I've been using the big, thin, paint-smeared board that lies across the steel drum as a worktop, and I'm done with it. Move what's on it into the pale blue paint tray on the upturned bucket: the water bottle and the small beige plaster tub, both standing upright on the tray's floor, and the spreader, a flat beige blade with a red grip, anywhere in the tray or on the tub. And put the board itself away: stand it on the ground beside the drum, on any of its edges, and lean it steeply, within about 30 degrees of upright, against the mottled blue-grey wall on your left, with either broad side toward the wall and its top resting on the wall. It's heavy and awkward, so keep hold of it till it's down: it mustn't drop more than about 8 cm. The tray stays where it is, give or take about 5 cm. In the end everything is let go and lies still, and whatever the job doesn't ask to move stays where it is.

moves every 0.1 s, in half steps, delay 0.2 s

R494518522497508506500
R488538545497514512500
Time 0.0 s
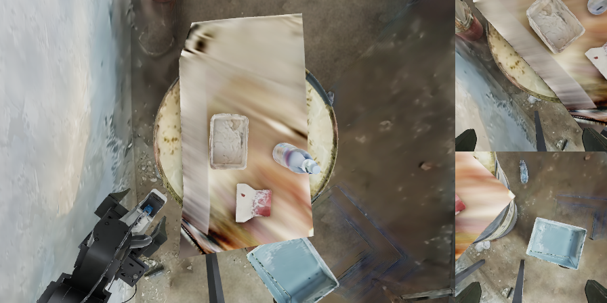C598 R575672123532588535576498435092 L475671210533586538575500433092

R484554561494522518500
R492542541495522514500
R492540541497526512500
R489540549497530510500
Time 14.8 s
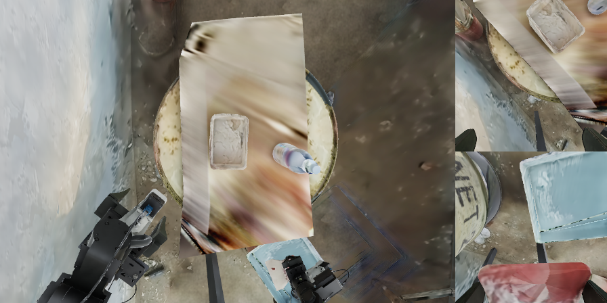C598 R587772122503600501537500407086 L475671210533586538575500433092

R496568474502486504490
R499582468499486506490
R491562471499488508490
R494558475499486506490
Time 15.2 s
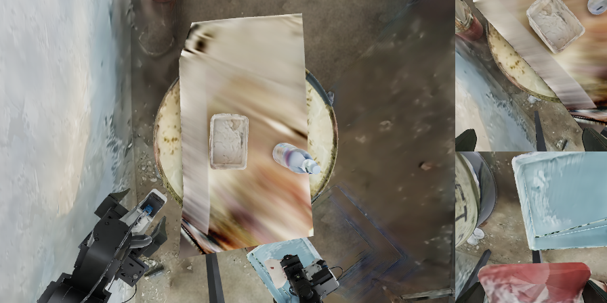C598 R588784117503600501540500408086 L475671210533586538575500433092

R512562481504484500490
R514576477502482502490
R504558480502486504490
R505556484502484502490
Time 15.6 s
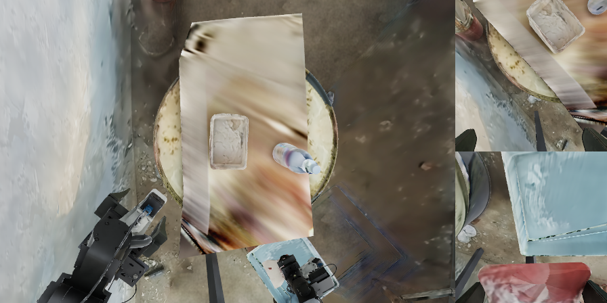C598 R589795112501600500544499410086 L475671210533586538575500433092

R513562485504484498490
R514578481504482500490
R500560482502484504490
R499560486502484502490
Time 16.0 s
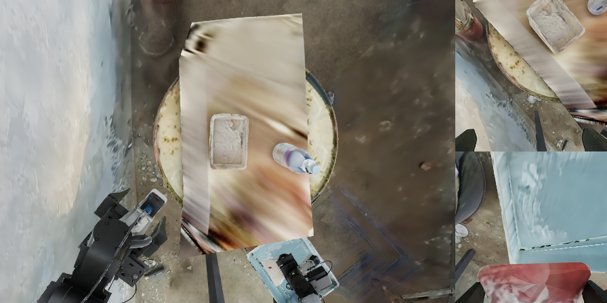C598 R591806109500600500549499413086 L475671210533586538575500433092

R509564491502486498490
R509578487502486500490
R497560486502488502490
R497562488502488502490
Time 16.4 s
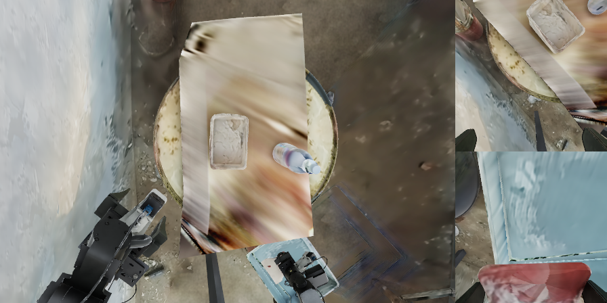C598 R593817106500600499555499416086 L475671210533586538575500433092

R503568492502490500490
R505578492502490500490
R495560491502492502490
R493552493502494502490
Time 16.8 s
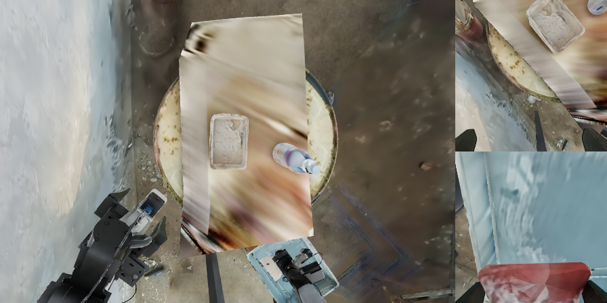C598 R594827105500600499558499418086 L475671210533587538575500433092

R500544498502494500490
R502542500
R496536498
R492526497
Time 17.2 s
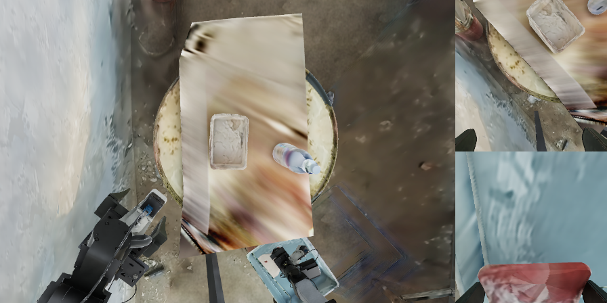C598 R594837104499600499560500420086 L475671210533587538575500433092

R494522497
R494520499
R496520500
R492520499
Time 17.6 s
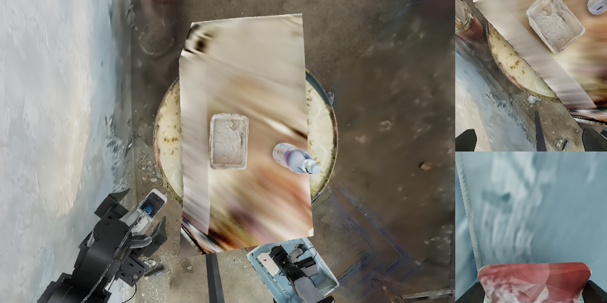C598 R594842103499600499561500420086 L475671210533587538575500433092

R492522499
R492520499
R494514499
R494508499
